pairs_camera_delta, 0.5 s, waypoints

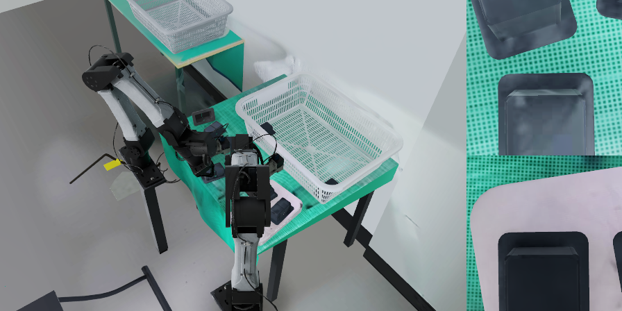R 84 112 1323, 35 40 85, 60 60 -53, 33. L -80 50 1427, 40 47 79, 41 68 -61, 34. Camera 1124, 0 -67 -74

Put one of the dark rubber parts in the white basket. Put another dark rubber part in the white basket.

R: position x=+6 y=-69 z=-75 rotation rx=+1.2 ry=+0.2 rz=-0.2 grip=-4 | L: position x=+5 y=-59 z=-61 rotation rx=-1.4 ry=+2.4 rz=-3.1 grip=-5
